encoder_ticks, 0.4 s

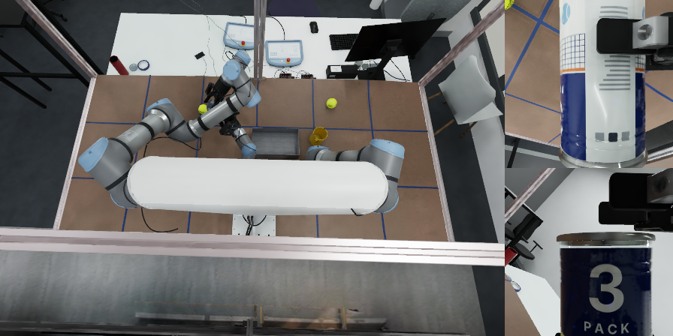R joints 19 -24 47 10 47 -28, 569 192 317, 85 52 7, 34 -65 68, 73. L joints -54 -164 -76 -11 -109 33, 523 250 409, -43 60 -67, -82 -57 1, 56. Camera -176 5 1581, 29 1 -96, 2 -100 0
2261,1780,2587,2166,2580,1730,73,1430,181,1182,1925,812,2423,56

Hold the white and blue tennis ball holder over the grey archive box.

2262,1685,2725,2108,2598,1909,32,1409,194,1091,1955,775,2427,88
